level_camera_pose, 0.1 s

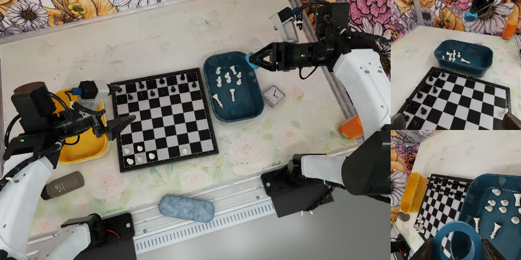R 166 587 379, -80 54 26, 60 68 43, 47. L -181 573 246, 83 29 48, 51 -3 -86, 91. Camera 792, 0 96 29, 100 0 0
R541647345420554526560568543047 L455643311583529548551497414091

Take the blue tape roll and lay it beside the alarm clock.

R560653340432570521568549554002 L455643311583529548551497414092
